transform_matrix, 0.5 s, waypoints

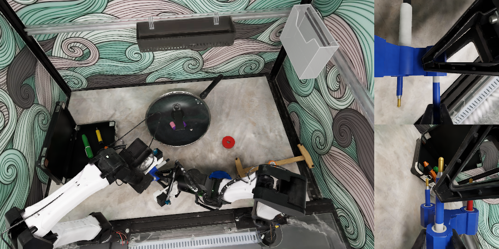R 163 75 140, 39 88 -26, 54 0 84, 24. L 136 115 169, 3 -23 -97, -72 -68 14, 7. Camera -116 -31 968, 52 -2 -86, -9 -100 -3
right matrix: -0.740 0.545 0.395 0.163 0.472 0.001 0.882 0.075 0.480 0.838 -0.258 0.140; gripper: 0.024
left matrix: 0.691 -0.722 0.035 0.136 -0.697 -0.678 -0.233 0.115 0.192 0.137 -0.972 0.169; gripper: 0.007

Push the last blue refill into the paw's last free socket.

right matrix: -0.778 0.527 0.342 0.150 0.391 -0.021 0.920 0.087 0.492 0.850 -0.190 0.161; gripper: 0.000
left matrix: 0.673 -0.734 0.091 0.162 -0.685 -0.665 -0.298 0.089 0.279 0.138 -0.950 0.171; gripper: 0.000
